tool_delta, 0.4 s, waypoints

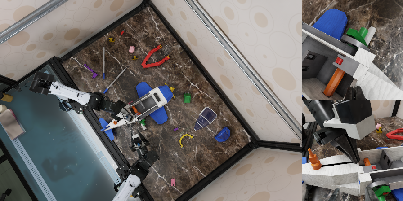R -87 1188 5, -39 26 88, 92 3 39, 31. L -130 1236 112, 62 77 -18, -48 18 -86, 3. Camera 1346, 0 99 15, 100 0 0

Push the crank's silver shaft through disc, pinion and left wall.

R434553485482472559499 L477509515497492500499
